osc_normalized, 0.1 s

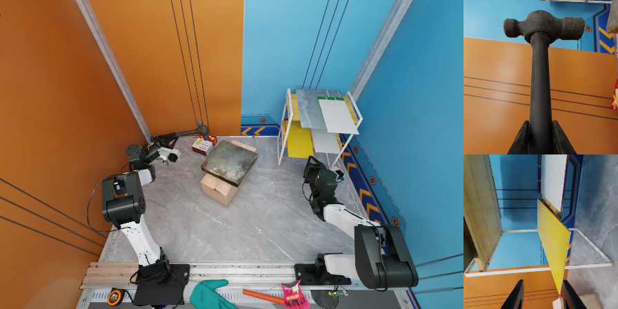R 405 -310 203, 99 -9 -14, -14 -2 -99, 36. L 501 294 270, 69 -71 14, 3 -17 -99, 21. Camera -108 28 879, 63 1 -77, 0 -100 -1

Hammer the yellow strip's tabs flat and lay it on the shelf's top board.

[0.004, 0.018, -0.046, -0.002, 0.009, 0.009, 0.25, 0.000, 0.000, 0.000, 0.000, 0.000, 0.000, 1.00]
